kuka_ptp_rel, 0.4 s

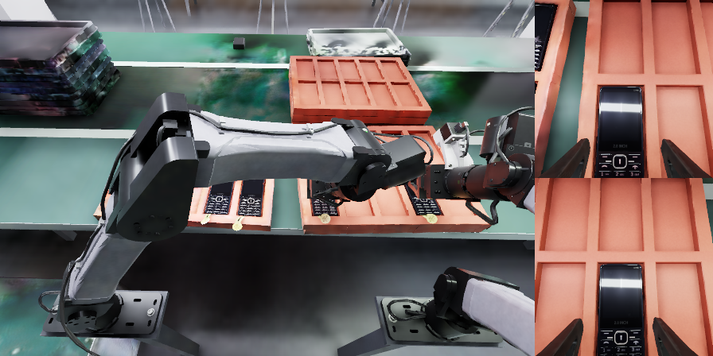R joints -15 54 31 -30 -9 -13, 258 -343 94, 61 2 -79, 3 -100 0, 66. L joints -71 129 112 -59 -35 -69, 253 -121 96, 62 1 -79, 3 -100 1, 65. Camera -98 8 544, 62 1 -78, 2 -100 0

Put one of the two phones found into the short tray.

R: GRIP(67.4)
L: PTP_REL {A1 -0.03, A2 0.20, A3 0.45, A4 -0.32, A5 0.00, A6 -0.04}
L: GRIP(65.5)
